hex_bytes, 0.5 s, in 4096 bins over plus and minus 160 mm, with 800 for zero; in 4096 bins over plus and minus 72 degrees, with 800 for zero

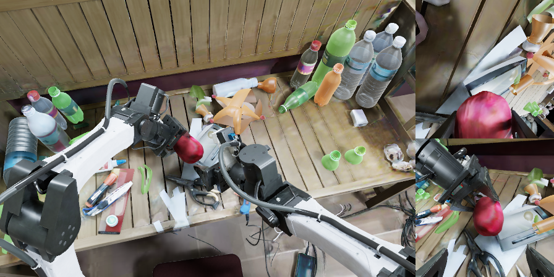R 9 650 306, -62 48 62, 76 20 61, 88. L -81 712 393, 47 85 24, 63 -51 58, 57. Camera 797, 0 87 49, 100 0 0

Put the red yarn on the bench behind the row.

80080080080080080009B7F182A7D57EE7FD8116E2
